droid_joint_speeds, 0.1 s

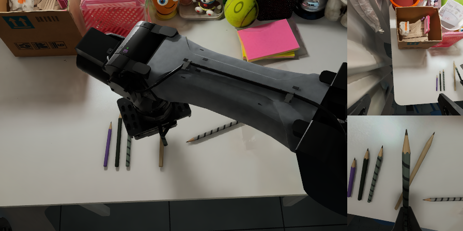R joints 59 128 109 -70 0 38, 225 66 64, 1 2 -100, 36 -93 -2, 6. L joints 13 76 98 -84 7 12, 273 352 308, 47 -2 -88, -2 -100 1, 94. Camera 0 -5 709, 35 6 -93, 2 -100 -6

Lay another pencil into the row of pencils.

[0.16, 0.33, 0.46, -0.11, 0.00, 0.66, 1.00, 0.00, 0.00, 0.00, 0.00, 0.00, 0.00, 0.00]
